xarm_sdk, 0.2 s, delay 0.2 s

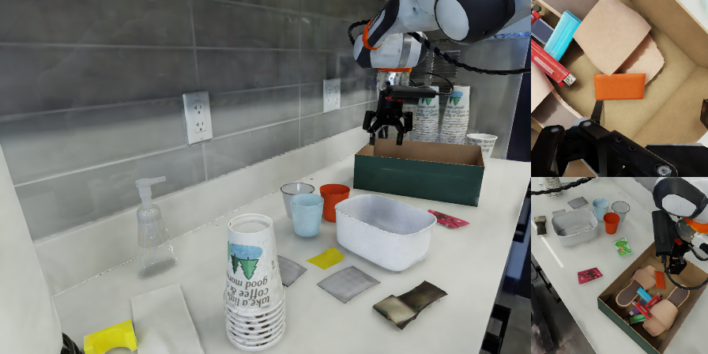R 634 -361 126, -4 11 -99, 47 88 8, 84. Camera 84 534 373, 75 -58 -32, -62 -79 -4
arm.set_servo_cartesian([634.3, -361.5, 126.0, 175.5, -4.8, 152.4])
arm.set_gripper_position(850)

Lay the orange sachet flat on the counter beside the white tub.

arm.set_servo_cartesian([626.7, -378.4, 34.1, 180.2, -4.3, 151.0])
arm.set_gripper_position(849)
